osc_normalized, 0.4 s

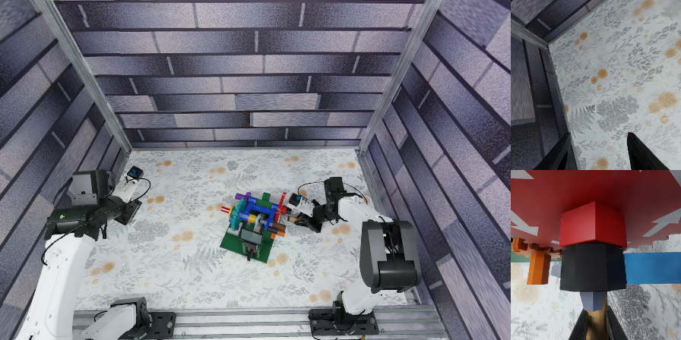R 309 -202 83, 18 61 -78, 94 -35 -6, 17. L 285 335 272, 67 7 -74, -35 -85 -39, 56. Camera -115 -36 903, 63 -1 -78, -2 -100 0

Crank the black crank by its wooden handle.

[0.054, -0.019, 0.011, -0.004, 0.000, 0.007, 1.00, 0.000, 0.000, 0.000, 0.000, 0.000, 0.000, -0.17]
